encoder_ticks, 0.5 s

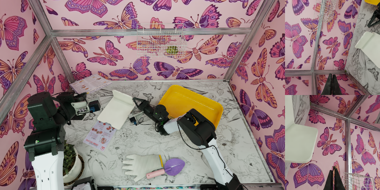R joints 40 138 74 73 -9 -106, 461 106 146, 66 74 14, -30 9 95, 0. L joints 15 53 73 -41 31 83, 287 291 407, 90 -30 -31, -38 -21 -90, 0. Camera -113 71 911, 62 -1 -79, -2 -100 0
2500,3624,2892,2876,1947,841,0,2216,2647,2878,1578,2403,2997,0

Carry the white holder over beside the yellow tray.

2481,3615,2947,2676,1892,1103,0,2216,2647,2878,1578,2403,2997,0
